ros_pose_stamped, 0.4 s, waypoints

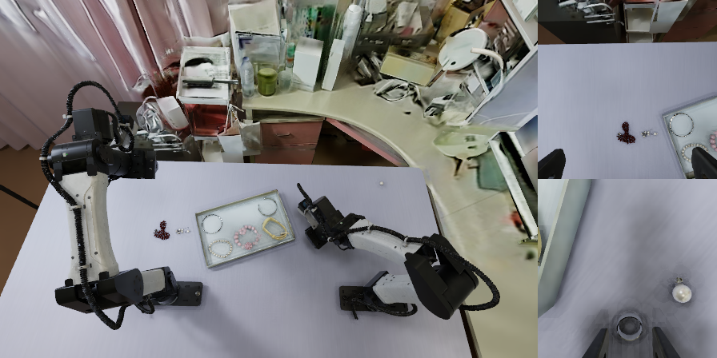R 205 -139 22, 27 22 -94, 64 -77 0, 34. L 276 361 313, 47 2 -88, 1 -100 -2, 94. Camera -107 14 967, 48 0 -88, 3 -100 1
right_pose: {position: {x: 0.2045, y: -0.1391, z: 0.0224}, orientation: {x: -0.925, y: -0.335, z: -0.165, w: 0.060}}
right_gripper: {position: 0.0337}
left_pose: {position: {x: 0.2759, y: 0.3614, z: 0.3130}, orientation: {x: -0.971, y: 0.000, z: -0.240, w: 0.011}}
left_gripper: {position: 0.0939}

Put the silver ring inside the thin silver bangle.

right_pose: {position: {x: 0.2094, y: -0.1354, z: 0.0153}, orientation: {x: -0.924, y: -0.336, z: -0.171, w: 0.060}}
right_gripper: {position: 0.0346}
left_pose: {position: {x: 0.2758, y: 0.3612, z: 0.3133}, orientation: {x: -0.971, y: 0.000, z: -0.241, w: 0.011}}
left_gripper: {position: 0.0940}
